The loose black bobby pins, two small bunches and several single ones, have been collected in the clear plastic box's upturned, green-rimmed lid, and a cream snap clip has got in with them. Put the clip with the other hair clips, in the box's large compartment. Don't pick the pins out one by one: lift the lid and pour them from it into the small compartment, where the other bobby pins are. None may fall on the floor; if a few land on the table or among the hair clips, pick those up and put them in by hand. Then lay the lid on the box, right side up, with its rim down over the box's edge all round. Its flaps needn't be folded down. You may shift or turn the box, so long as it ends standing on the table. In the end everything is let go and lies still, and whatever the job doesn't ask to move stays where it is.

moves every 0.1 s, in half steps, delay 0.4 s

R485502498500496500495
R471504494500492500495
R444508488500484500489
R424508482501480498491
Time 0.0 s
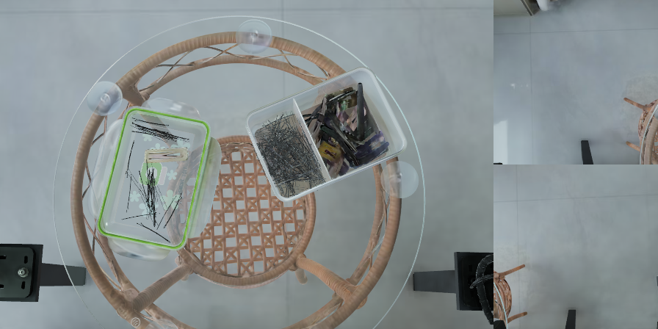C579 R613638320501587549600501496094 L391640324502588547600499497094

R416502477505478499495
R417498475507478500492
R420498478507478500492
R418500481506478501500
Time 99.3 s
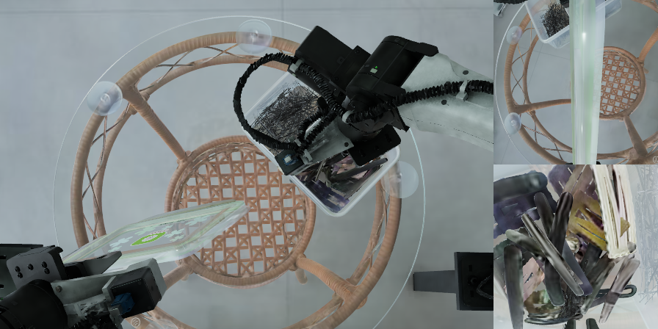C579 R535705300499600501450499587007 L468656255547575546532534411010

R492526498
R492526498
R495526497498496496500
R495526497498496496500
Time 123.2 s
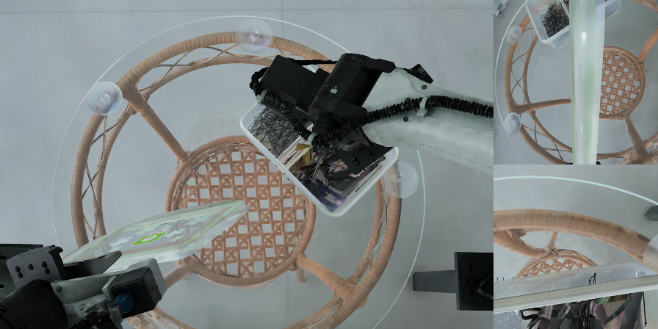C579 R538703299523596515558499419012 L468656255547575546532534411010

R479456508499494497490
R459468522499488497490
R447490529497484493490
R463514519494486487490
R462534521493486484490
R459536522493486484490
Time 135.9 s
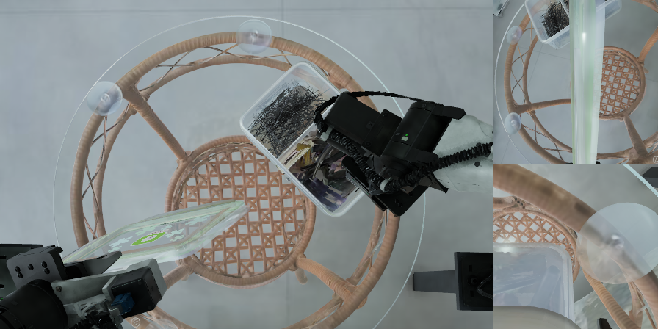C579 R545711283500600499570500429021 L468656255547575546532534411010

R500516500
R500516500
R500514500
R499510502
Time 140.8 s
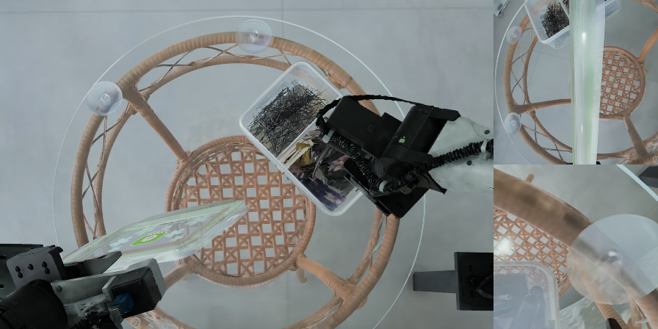C579 R546715282500600498570498429032 L468656255547575546532534411010

R488506516504502500505
R486506515
R486506515
R486506515
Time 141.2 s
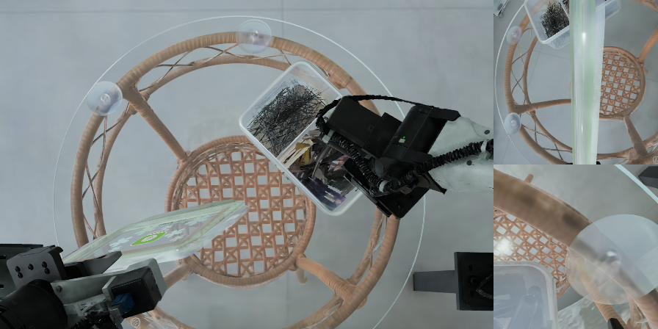C579 R546715282500600498570498429035 L468656255547575546532534411010

R486506515
R486506515
R486506515
R486506515
R486506515
R489502514
R490498513
R494492510
R496488507
R497484505
R500480504
R500480504
R500480504
R499482506
R497482505
R496484507504500500506
R495490509504500500506
R492492509504500500506
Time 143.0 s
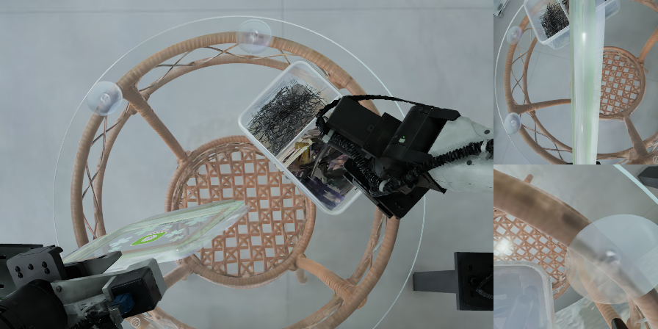C579 R546715282500600498570498429038 L468656255547575546532534411010

R490492513
R487492513505500503505
R486494515
R484494518505502503505
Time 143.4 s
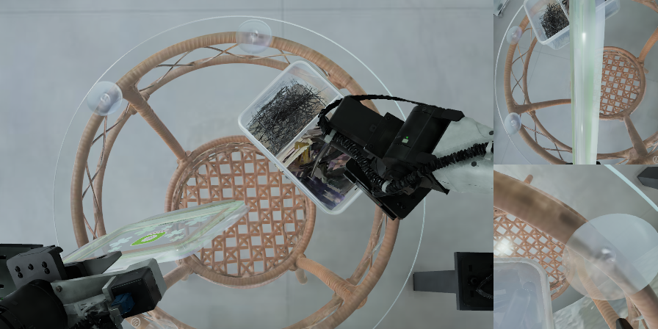C579 R547714282501600498570498429044 L468656255547575546532534411010

R481494519
R481496519505500503505
R484498518
R484500518
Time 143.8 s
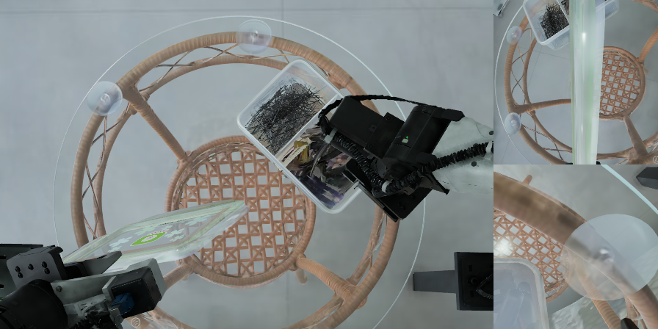C579 R547714282501600498570498429050 L468656255547575546532534411010

R484500518
R484502518
R488502516
R489504514
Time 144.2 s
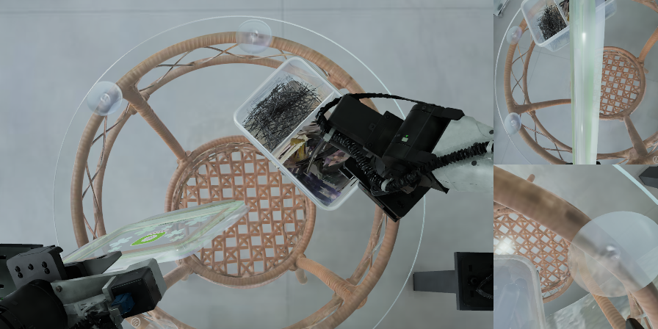C579 R546714282500600498570499429056 L468656255547575546532534411010

R489504514
R489504514
R490504513
R494504510
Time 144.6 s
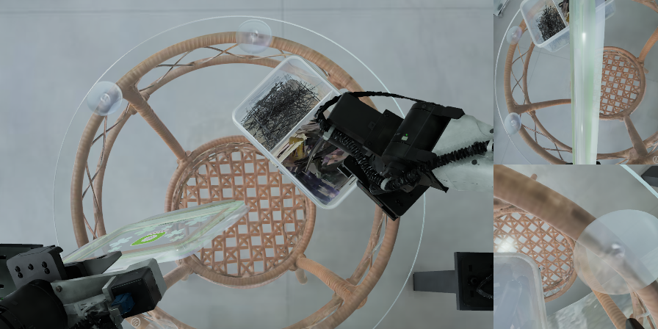C579 R545713283499600499570499429056 L468656255547575546532534411010

R496502507
R494500506
R495500504
R495500504
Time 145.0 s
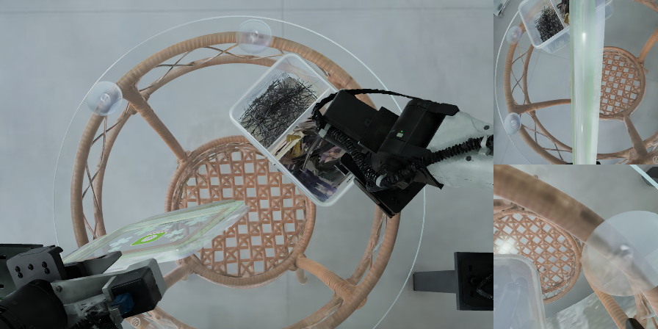C579 R545714284500600499570499429056 L468656255547575546532534411010

R496500502
hold
hold
hold
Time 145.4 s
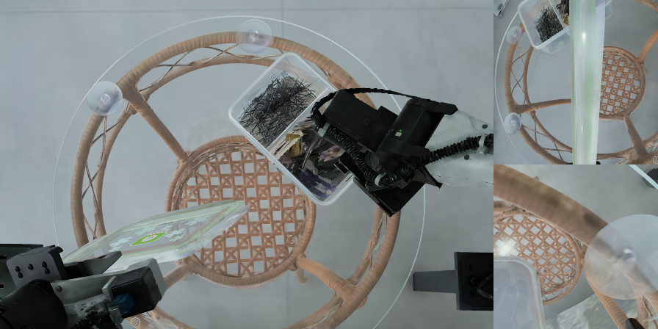C579 R545714284500600499570500429056 L468656255547575546532534411010

hold
R500502500
R500504500498500499500
R502506501497500498500
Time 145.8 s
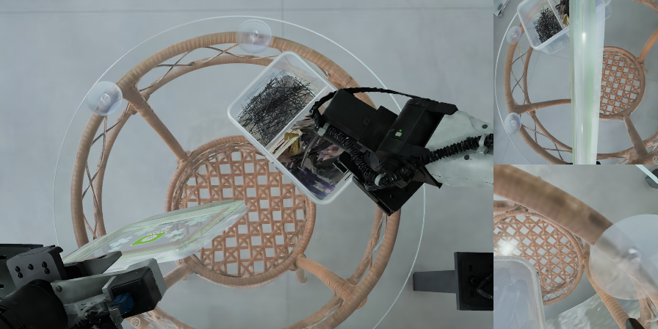C579 R544714285499600500570500429056 L468656255547575546532534411010

R503508502
R503508502497500498500
R503506499495500497500
R501504498
hold
R504502493
R505502491
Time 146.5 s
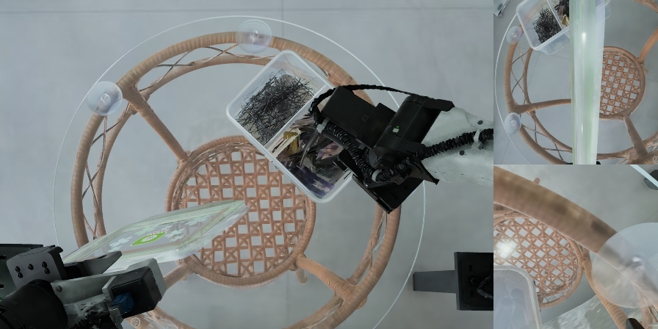C579 R545715285501600499570499429056 L468656255547575546532534411010

R505502491
R505502491
R504502493
R504502493
R504502493
R504502493
R504502493
R504502493
R506502494
R506502494
R506502494
R506502494
R505502496
R505502496
R505502496
R505502496
R505502496
R505502496
R505502496
R505502496
R505502496
R505500496
R505500496
R505500496
R505500496
R505500496
R505500496
R505498496
R505498496
R505498496
R505498496
R505496496
R505496496
R505496496
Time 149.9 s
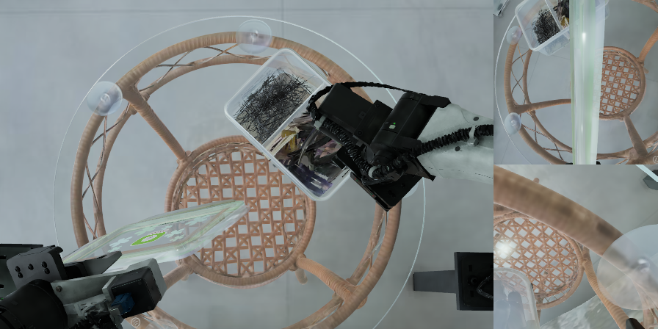C579 R544715286501600499570498429056 L468656255547575546532534411010

R505496496
R505494496
R504494498
R504494498
R504492498
R504492498
R503492499
R500492500
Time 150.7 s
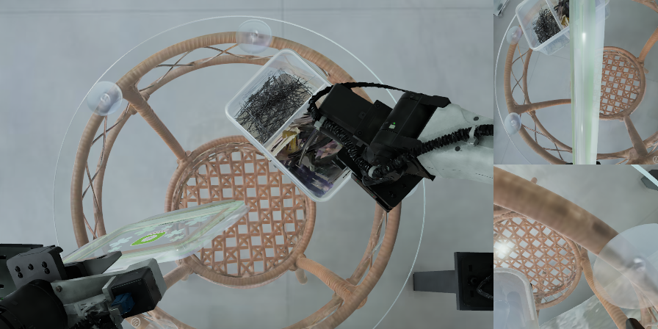C579 R544715285501600498570497429056 L468656255547575546532534411010

R498492503505500503500
R494492506507500504500
R493490508506502506500
R493490508506502506500
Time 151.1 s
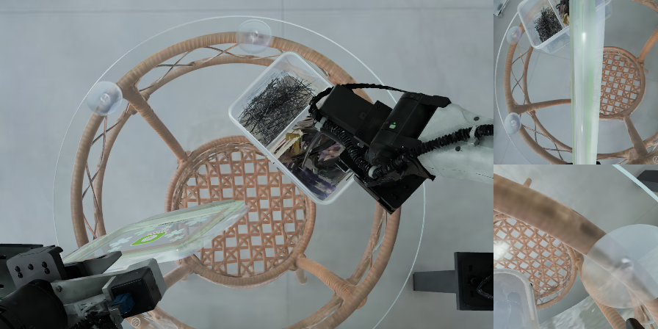C579 R546715284503600496570495429056 L468656255547575546532534411010

R490488508506502506500
R489488507508500507500
R489486507506500509500
R488486509506502509500
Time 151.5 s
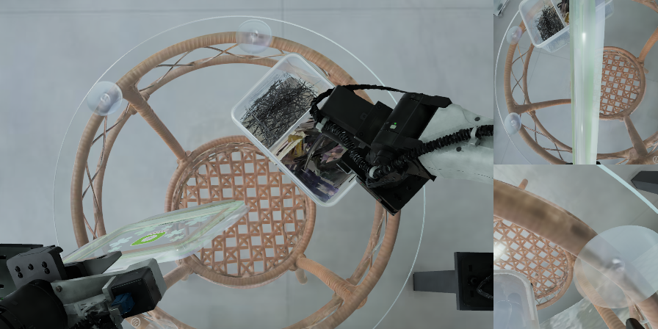C579 R547715284505600495570494429056 L468656255547575546532534411010

R488486509506502509500
R488486509506502509500
R488486509508502507500
R488486509508502507500
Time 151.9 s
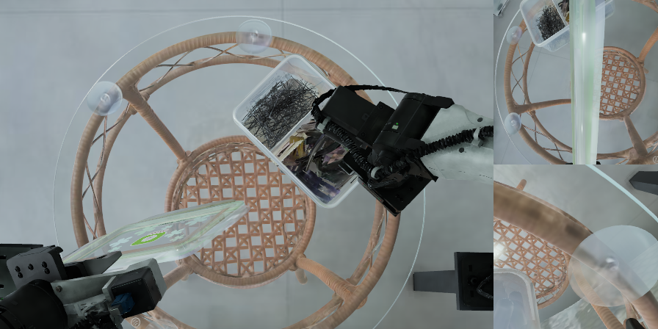C579 R547714284505600495570493429056 L468656255547575546532534411010

R488486509508502507500
R488486509506502509500
R485486510506502509500
R485486510506502509500
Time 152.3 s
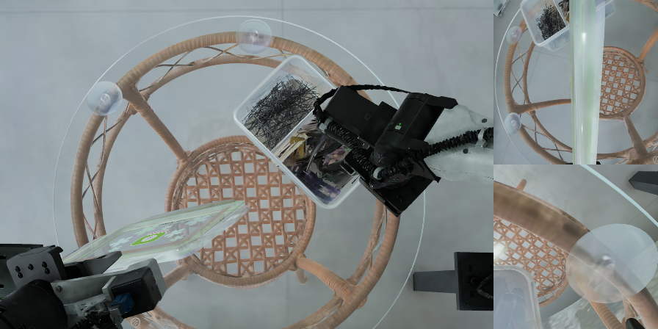C579 R548713283505600495570493429056 L468656255547575546532534411010

R485488510506502509500
R484488511506502509500
R484490511506502509500
R484490511506502509500
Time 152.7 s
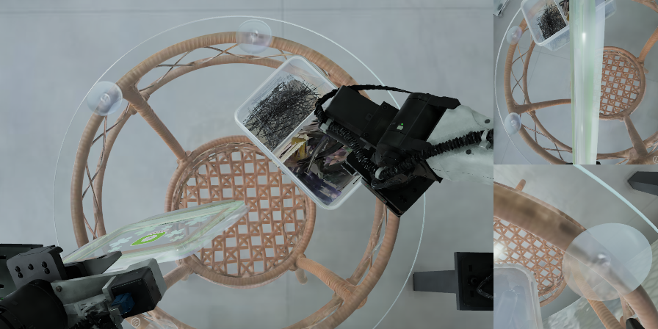C579 R548713283505600495570493429056 L468656255547575546532534411010

R484492511506502509500
R484494511508502507500
R487496511506502506500
R486498508504500505500
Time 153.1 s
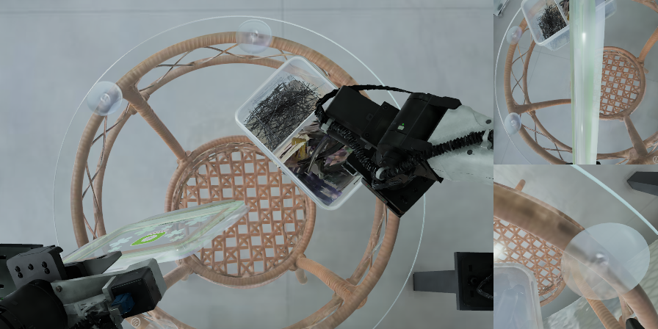C579 R548712283505600495570493429056 L468656255547575546532534411010

R488498509504500505500
R488498509504500505500
R489498507
R491498506
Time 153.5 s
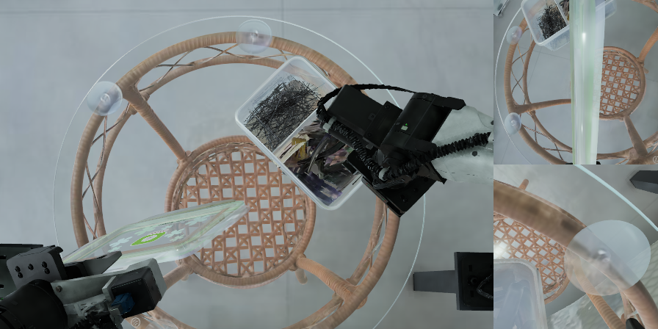C579 R548711283504600496570495428056 L468656255547575546532534411010

R492498505
R496498502
hold
hold
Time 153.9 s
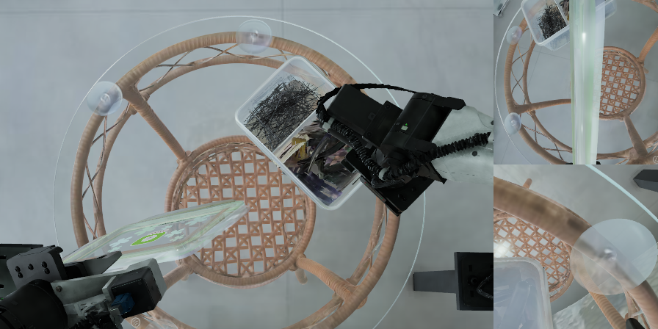C579 R547712284502600497570496428056 L468656255547575546532534411010

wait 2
R496500502502500501495
R493500503502500501495
R491500504502500501488
R491500504502500501491
R491502504502500501487
